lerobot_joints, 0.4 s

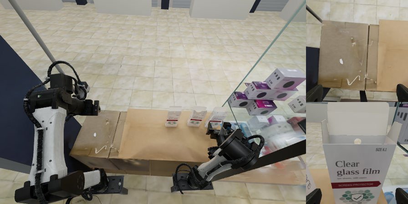R joints -54 103 13 81 -45 -8, 288 -442 105, 98 -16 -10, -16 -99 4, 94. L joints 12 78 98 -83 7 11, 281 279 305, 47 -2 -88, -3 -100 1, 94. Camera -73 -13 803, 62 -3 -78, -3 -100 1
{"right_j1.pos": -54.3, "right_j2.pos": 102.8, "right_j3.pos": 13.0, "right_j4.pos": 81.4, "right_j5.pos": -44.8, "right_j6.pos": -8.4, "right_grip.pos": 100, "left_j1.pos": 11.8, "left_j2.pos": 77.6, "left_j3.pos": 98.0, "left_j4.pos": -83.2, "left_j5.pos": 6.7, "left_j6.pos": 11.5, "left_grip.pos": 100}

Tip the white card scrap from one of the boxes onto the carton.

{"right_j1.pos": -54.6, "right_j2.pos": 100.7, "right_j3.pos": 11.9, "right_j4.pos": 80.3, "right_j5.pos": -44.6, "right_j6.pos": -8.6, "right_grip.pos": 100, "left_j1.pos": 11.8, "left_j2.pos": 77.6, "left_j3.pos": 98.0, "left_j4.pos": -83.2, "left_j5.pos": 6.7, "left_j6.pos": 11.5, "left_grip.pos": 100}
